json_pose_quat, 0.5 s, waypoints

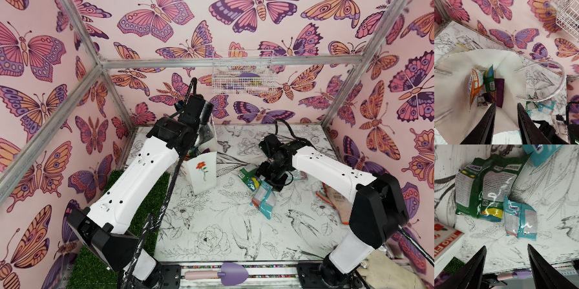R 304 -126 107, 6 14 -99, -59 -79 -15, 66. L 387 136 320, 69 -3 -72, 29 -90 32, 34. Camera -52 69 798, 64 0 -77, -1 -100 -1
{"right": {"position": [0.304, -0.126, 0.107], "rotation": [0.076, -0.947, 0.313, -0.006], "gripper": 0.066}, "left": {"position": [0.387, 0.136, 0.320], "rotation": [0.097, 0.905, 0.201, 0.361], "gripper": 0.034}}

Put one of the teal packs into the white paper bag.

{"right": {"position": [0.303, -0.126, 0.111], "gripper": 0.076}, "left": {"position": [0.391, 0.131, 0.311], "rotation": [0.093, 0.910, 0.196, 0.354]}}
